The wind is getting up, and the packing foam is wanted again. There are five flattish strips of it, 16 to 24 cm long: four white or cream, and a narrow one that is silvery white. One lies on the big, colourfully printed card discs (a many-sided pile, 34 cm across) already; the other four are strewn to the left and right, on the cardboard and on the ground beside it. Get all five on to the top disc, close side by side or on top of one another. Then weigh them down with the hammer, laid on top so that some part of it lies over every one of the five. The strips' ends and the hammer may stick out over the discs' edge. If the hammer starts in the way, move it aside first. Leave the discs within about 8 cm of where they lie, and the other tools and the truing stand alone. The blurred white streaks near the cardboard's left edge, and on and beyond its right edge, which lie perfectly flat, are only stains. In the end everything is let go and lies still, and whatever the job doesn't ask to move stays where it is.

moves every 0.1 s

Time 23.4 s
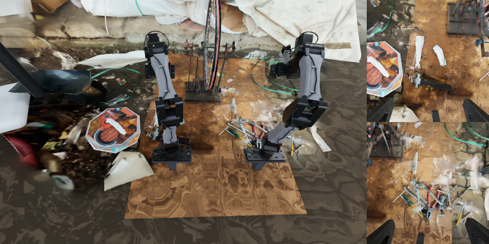C551 R621653445500586551600500501092 L473654445500587549600500500092

R497513507498500500460 L502515503498499499476
R494526513496501500460 L504529507496498499476
R494529515496501501478 L505531508496497499487
R494530521497503500500 L505529511499496499500
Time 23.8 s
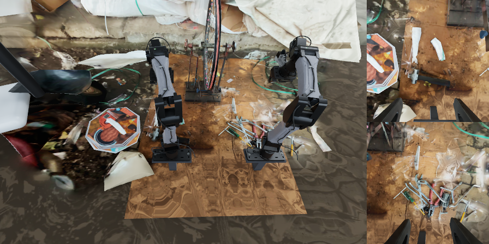C551 R619660445497589545600502503052 L475663445502591541600498500068

R496529525499504500500 L504528515500495499500
R494534527498504500500 L504534516499494499500
R497526523499504499500 L503523514501495500500
R497526523499504499500 L503525516501495500500
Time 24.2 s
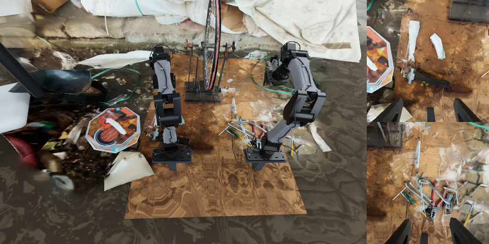C551 R616672451497592540600503501052 L477674447502593537600497503068

R496527524499504499500 L503530517500495500500
R494535526498504499500 L505539517498495499500
R495528522498504499500 L503530515498495499500
R495528522498504499500 L503528516499495499500
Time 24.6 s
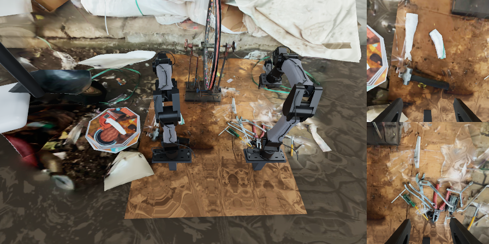C551 R614682457497594535600503500052 L479685450502595532600496506068

R495528523499504499500 L503528517500495500500
R493536525497504499500 L505536516498495500500
R495530519497504499500 L503528513498495500500
R495530520498504499500 L502524513499495500500
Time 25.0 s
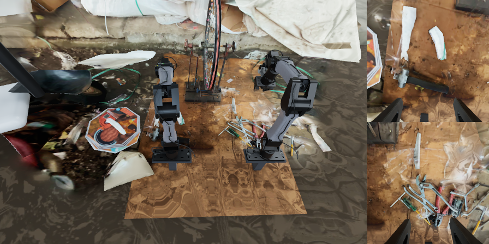C551 R612691462498595531600503499052 L480695453501596528599496510068

R495531521498504499500 L502522512500495500500
R493535522497504499500 L504526511498496500500
R492540523496504499500 L505534511496496499500
R492540522496504499500 L505539513496495499500
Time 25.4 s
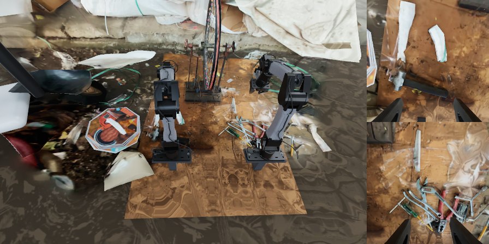C551 R610701468498596527600503497052 L481702455501597525599496512068

R493539522496504499500 L506542513496494500500
R493539522496504499500 L507543514496494500500
R492537524496504499500 L506542515497494500500
R492534526497504499500 L505542515497494500500
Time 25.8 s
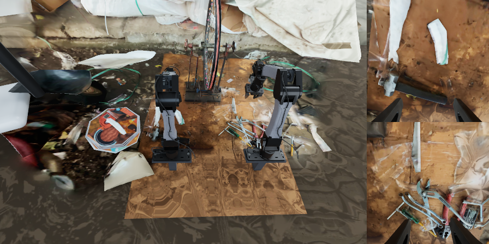C551 R607717472498598517600503495052 L484718458501598517598496517068

R491530530499504499500 L505542514496494500500
R492529530499504499500 L506542513496494500500
R492531529498503499500 L507543513496495500500
R491533528498503498500 L507541514497495500500
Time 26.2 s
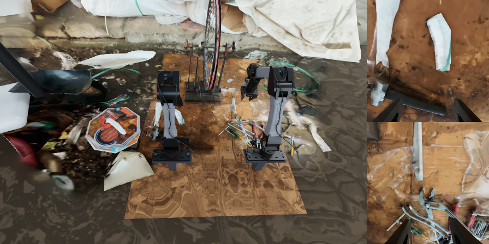C551 R605727479498599514600503493052 L485730461501599512598496521068

R491534527497503498500 L508541516496495501500
R490534526497503498500 L509539520497494501500
R490533527497504499500 L511536525497494501500
R490534525496504499500 L512532529498494501500
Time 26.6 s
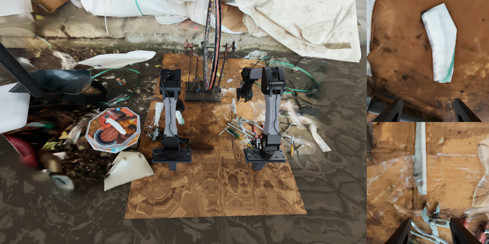C551 R602740488498600509600503492052 L489746464501600504597498525068

R493523517497503498500 L508520523499495501500
R493521514496503498500 L508517521498495501500
R493518512495503498500 L508516518497495501500
R493520513495503498500 L509518518496495501500
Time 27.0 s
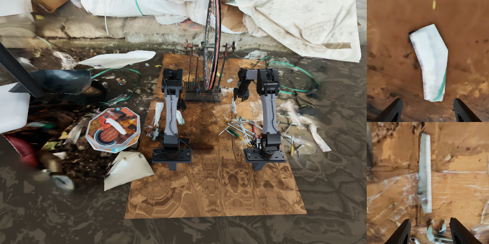C551 R600746495498599510599503490052 L491751472501600505596497528068

R495517501493502498500 L507515507495496501500
R496516494491502498500 L503508499495497501500
R496513495491502498500 L501503495495498501500
R495513498492502498500 L500501495496498501500
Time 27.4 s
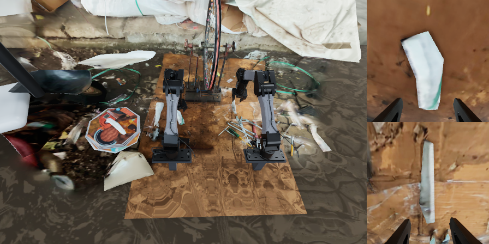C551 R599750499498600509599503489052 L493755475501600504595497530068

R495513496492502498500 L500502495496499501500
R496513492491502498500 L500502494495499501500
R496512492492501498500 L500502494496499501500
R496512492492501498500 L500502494496499501500
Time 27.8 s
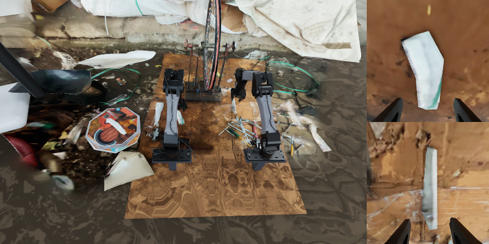C551 R598752501498600507599503489052 L493755474501600502595498531068

R496512492492501498500 L500501495
R497510491493502498500 L500501497
R498508489493502498500
R498506487493501498500
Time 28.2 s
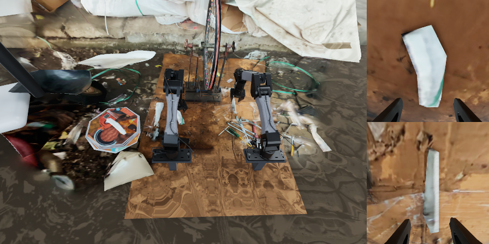C551 R597754502498600506599503488052 L493755473500600499595500532068

R498506488493501498500
R498506489494501498500
R499506489494501498500
R499506489494501498500
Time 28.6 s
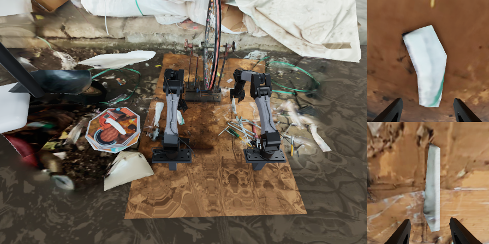C551 R597754501498600503599502488052 L493755473500600499595500532068

R500504492496501499500
R501501496
R502499499
R502499500
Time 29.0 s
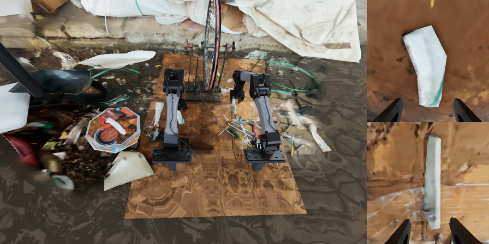C551 R597755499499600500599501487052 L493755473500600500595500532068

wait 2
R501508501 L500509501
R502516502 L501516501
R502519502 L501519501
R502523503 L502518505
